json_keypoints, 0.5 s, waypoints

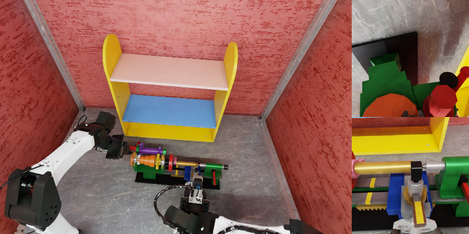R 217 -119 148, 92 -8 -38, -8 -100 1, 34. L 354 176 152, 20 -44 -87, 96 -7 25, 9. Camera -60 -33 882, 66 0 -75, 4 -100 3
{"right": {"points": [106.0, -109.7, 193.9, 218.7, -91.8, 147.9, 214.5, -145.8, 148.4]}, "left": {"points": [330.5, 228.9, 256.8, 368.3, 174.5, 155.7, 339.9, 176.6, 148.2]}}

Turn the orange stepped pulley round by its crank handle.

{"right": {"points": [105.5, -110.2, 193.8, 218.1, -92.5, 147.4, 213.9, -146.4, 148.2]}, "left": {"points": [300.3, 228.8, 269.3, 334.0, 175.6, 166.6, 314.7, 176.8, 161.6]}}
